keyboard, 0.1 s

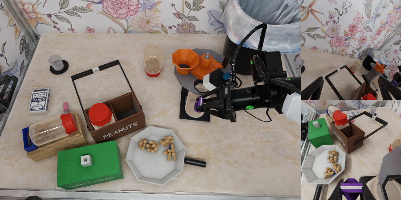R 132 528 296, -86 49 14, 19 5 98, 28. L -384 449 330, 53 -7 85, 69 -55 -48, 92. Camera 710, -2 86 51, 100 2 0

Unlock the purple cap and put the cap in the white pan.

R> a1 f8 s1 x5 L> x1
